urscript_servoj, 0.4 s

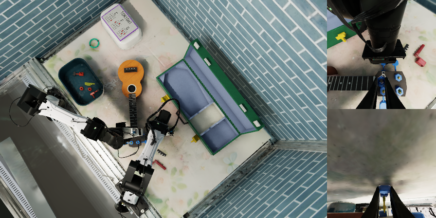R joints 28 116 76 -59 -17 60, 261 -108 14, -28 19 -94, -56 -83 0, 21. L joints -67 98 64 -18 -21 -25, 221 -72 114, 55 -39 -74, -58 -82 -1, 16. Camera 307 -181 1269, 8 10 -99, 77 -64 0
servoj([0.4913, 2.0326, 1.3311, -1.0310, -0.2961, 1.0553]) # right
rq_move(198) # right
servoj([-1.1773, 1.7138, 1.1168, -0.3142, -0.3712, -0.4336]) # left
rq_move(211) # left

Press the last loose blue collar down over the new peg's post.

servoj([0.5008, 2.0134, 1.3192, -1.0221, -0.3099, 1.0757]) # right
rq_move(255) # right
servoj([-1.1773, 1.7138, 1.1168, -0.3169, -0.3726, -0.4336]) # left
rq_move(255) # left
